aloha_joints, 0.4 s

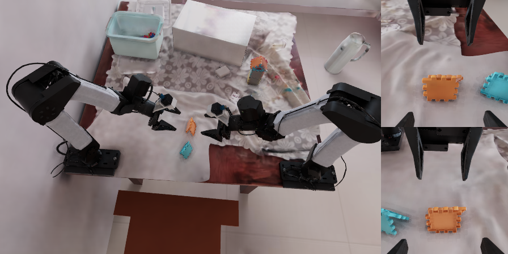R joints 63 95 29 39 -18 -9, 141 -16 72, 12 89 -43, 99 -13 0, 73. L joints -40 89 26 19 50 33, 154 101 63, -14 -88 -45, -99 13 5, 73. Camera -247 24 819, 45 2 -89, 7 -100 1
[-0.700, 1.553, 0.450, 0.331, 0.874, 0.581, 0.77, 1.093, 1.660, 0.498, 0.683, -0.313, -0.157, 0.77]

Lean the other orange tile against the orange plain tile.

[-0.646, 1.447, 0.515, 0.100, 0.889, 0.679, 0.85, 1.076, 1.510, 0.498, 0.489, -0.323, -0.184, 0.85]
